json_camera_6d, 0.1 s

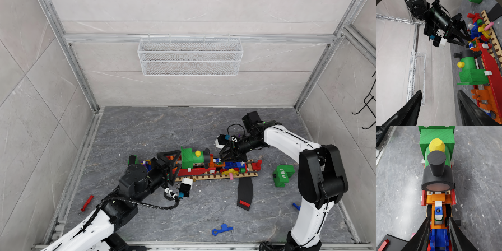R 146 131 890, -71 48 51, -6 -77 63, 32. L -37 117 721, 65 -45 61, -3 79 62, 61. Camera 888, 1 -64 -77
{"right": {"position": [0.146, 0.131, 0.890], "rotation": [-0.697, -0.424, -0.577, -0.057, -0.771, 0.635], "gripper": 0.032}, "left": {"position": [-0.037, 0.117, 0.721], "rotation": [0.761, 0.418, -0.497, -0.029, 0.787, 0.617], "gripper": 0.061}}

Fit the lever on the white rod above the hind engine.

{"right": {"position": [0.158, 0.122, 0.879], "rotation": [-0.696, -0.417, -0.585, -0.067, -0.773, 0.631], "gripper": 0.032}, "left": {"position": [-0.075, 0.128, 0.736], "rotation": [0.859, 0.207, -0.468, 0.029, 0.893, 0.448], "gripper": 0.061}}
